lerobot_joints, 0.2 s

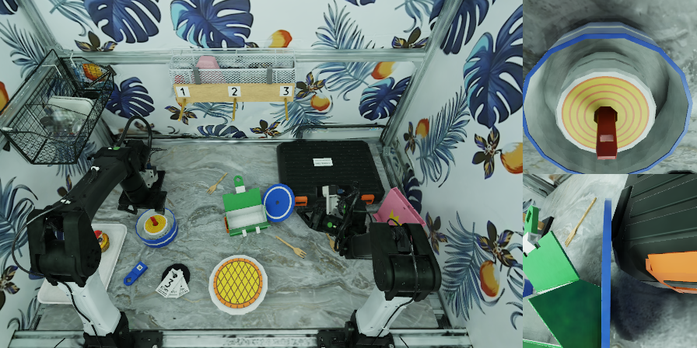R joints -2 98 29 41 -48 30, 368 -193 80, 60 73 -32, 30 -58 -75, 27. L joints 3 107 91 -73 1 0, 350 284 126, 0 -1 -100, -4 -100 1, 82. Camera -127 -58 898, 63 0 -78, -1 -100 0
{"right_j1.pos": -1.8, "right_j2.pos": 98.4, "right_j3.pos": 29.0, "right_j4.pos": 40.8, "right_j5.pos": -47.5, "right_j6.pos": 29.6, "right_grip.pos": 29, "left_j1.pos": 3.0, "left_j2.pos": 106.6, "left_j3.pos": 91.0, "left_j4.pos": -73.5, "left_j5.pos": 0.9, "left_j6.pos": 0.2, "left_grip.pos": 87}

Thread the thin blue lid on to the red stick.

{"right_j1.pos": -1.7, "right_j2.pos": 98.2, "right_j3.pos": 28.5, "right_j4.pos": 40.8, "right_j5.pos": -47.3, "right_j6.pos": 29.5, "right_grip.pos": 30, "left_j1.pos": 3.0, "left_j2.pos": 106.6, "left_j3.pos": 91.0, "left_j4.pos": -73.5, "left_j5.pos": 0.9, "left_j6.pos": 0.2, "left_grip.pos": 88}
